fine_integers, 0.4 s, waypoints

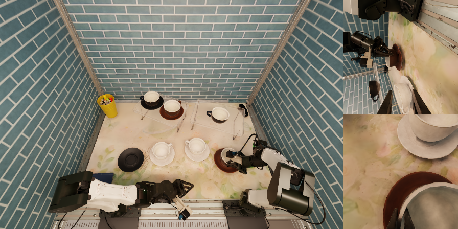R 204 -262 63, 19 64 -74, 96 -26 3, 11. L 69 -32 123, 28 -87 -41, -12 39 -91, 27. Camera -132 57 892, 65 -1 -76, -1 -100 0
20387,-26223,6314,-20529,-15886,-8161,1107,6950,-3229,12292,-3859,24769,-15975,2709

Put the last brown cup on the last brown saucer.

20135,-25855,6272,-20350,-15605,-8116,0,6950,-3229,12293,-3835,24778,-15988,2770
